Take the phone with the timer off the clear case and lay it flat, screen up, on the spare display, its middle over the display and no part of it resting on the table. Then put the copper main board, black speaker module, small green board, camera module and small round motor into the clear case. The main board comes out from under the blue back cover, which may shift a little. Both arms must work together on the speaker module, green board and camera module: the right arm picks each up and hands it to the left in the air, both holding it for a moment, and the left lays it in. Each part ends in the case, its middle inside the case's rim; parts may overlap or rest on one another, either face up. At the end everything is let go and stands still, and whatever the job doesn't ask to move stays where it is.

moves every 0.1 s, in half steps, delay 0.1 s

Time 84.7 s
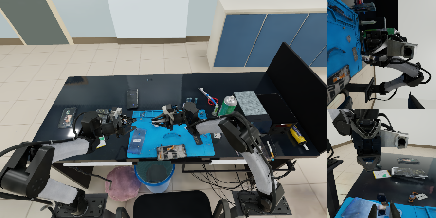C550 R481671369401494485485498599013 L466663363594512531514401498060

R443440487487496515500 L516494519498492500500
R455442492495500512500 L509488517502494500500
R463446493501500510500 L507488515
R472452496503502508500 L509490511
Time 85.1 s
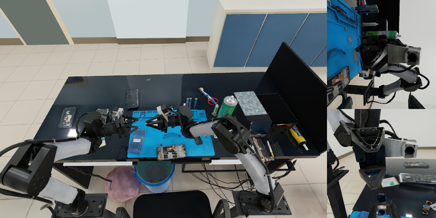C550 R475669367402489484484504599013 L466663364594513533514401500060

R478456498505502508500 L509490511
R482458498505500508500 L507494507
R484458497505500508500 L504496506
R484458495505500508500
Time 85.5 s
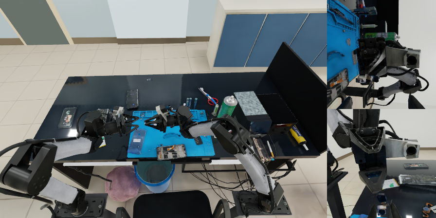C550 R474668368402489485484505599013 L467662366593512534514401499060

R484458495505500508500
R488462495504500506500
R492474497
R498482500
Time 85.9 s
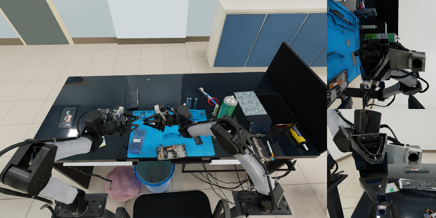C550 R472665367402487484484503599013 L467662366593512535514401499060

R500482500
R500484500
R502484500
R502484498
